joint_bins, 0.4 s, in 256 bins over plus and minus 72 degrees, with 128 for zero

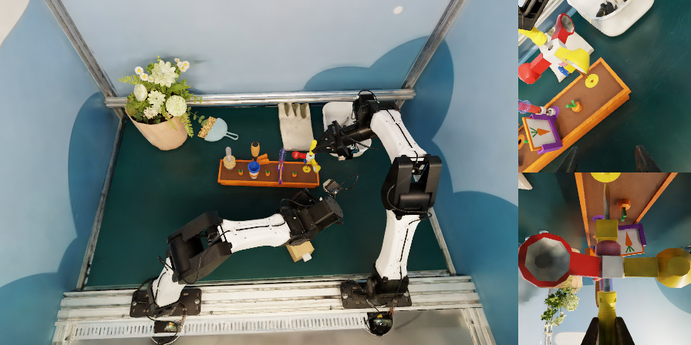R joints 1 125 111 -75 -57 91, 425 -161 180, -1 83 -56, -100 -1 0, 15. L joints -68 118 81 -9 -40 -3, 287 -133 121, 80 -26 -55, -53 -72 -43, 42. Camera -88 44 935, 49 -2 -87, -3 -100 1

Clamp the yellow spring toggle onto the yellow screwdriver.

128 128 127 130 128 128 0 128 128 128 128 128 128 120
